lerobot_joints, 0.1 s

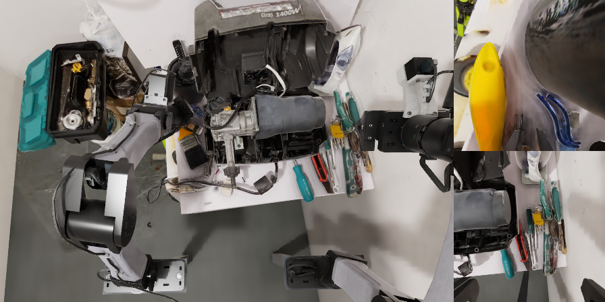R joints -14 77 100 -84 -7 -11, 280 -275 308, 48 1 -88, -1 -100 -2, 92. L joints -9 110 68 -20 10 -44, 434 138 25, 41 -23 -88, 45 -79 42, 14. Camera 79 28 817, 30 -1 -96, -2 -100 1
{"right_j1.pos": -13.8, "right_j2.pos": 76.9, "right_j3.pos": 99.6, "right_j4.pos": -83.9, "right_j5.pos": -6.7, "right_j6.pos": -11.4, "right_grip.pos": 100, "left_j1.pos": -8.9, "left_j2.pos": 110.2, "left_j3.pos": 68.1, "left_j4.pos": -20.2, "left_j5.pos": 10.0, "left_j6.pos": -44.2, "left_grip.pos": 15}

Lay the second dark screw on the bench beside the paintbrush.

{"right_j1.pos": -13.8, "right_j2.pos": 76.9, "right_j3.pos": 99.6, "right_j4.pos": -83.9, "right_j5.pos": -6.7, "right_j6.pos": -11.4, "right_grip.pos": 100, "left_j1.pos": -8.7, "left_j2.pos": 103.6, "left_j3.pos": 67.7, "left_j4.pos": -21.0, "left_j5.pos": 9.9, "left_j6.pos": -43.5, "left_grip.pos": 14}
